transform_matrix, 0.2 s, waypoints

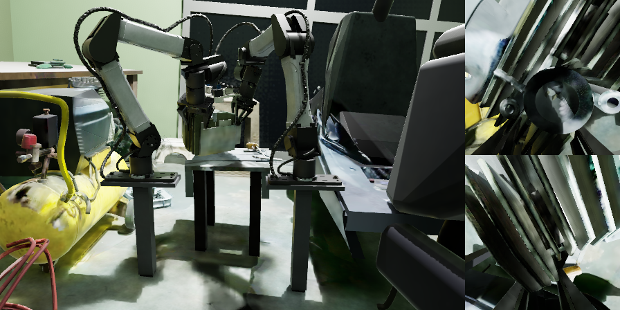R 285 -30 131, -9 31 -95, 95 31 2, 36. L 177 96 141, 43 6 -90, -21 -96 -16, 64. Camera -969 -83 328, 97 5 -25, 5 -100 0
right matrix: -0.304 0.949 -0.085 0.285 0.897 0.315 0.310 -0.030 0.321 0.018 -0.947 0.131; gripper: 0.036
left matrix: 0.878 -0.213 0.429 0.177 -0.262 -0.963 0.058 0.096 0.401 -0.163 -0.901 0.141; gripper: 0.064

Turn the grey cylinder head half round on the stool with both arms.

right matrix: -0.098 0.991 0.091 0.292 0.917 0.054 0.394 -0.028 0.386 0.122 -0.915 0.165; gripper: 0.000
left matrix: 0.728 -0.393 0.562 0.215 -0.476 -0.879 0.003 0.115 0.493 -0.269 -0.827 0.169; gripper: 0.023
